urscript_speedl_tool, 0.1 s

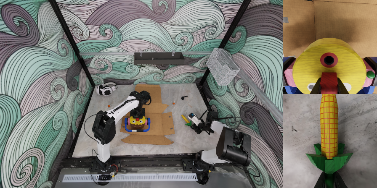R 400 869 392, -28 87 40, 80 -2 60, 14. L -35 756 410, -4 100 1, 100 4 2, 22. Camera 890, -1 76 65, 100 1 0

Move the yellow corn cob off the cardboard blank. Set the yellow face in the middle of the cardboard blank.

speedl(in_tool([0.000, 0.000, 0.000, 0.00, 0.00, 0.00]), a=5) # right
rq_move(255) # right
speedl(in_tool([0.004, 0.047, 0.024, -0.01, 0.00, 0.05]), a=5) # left
rq_move(255) # left
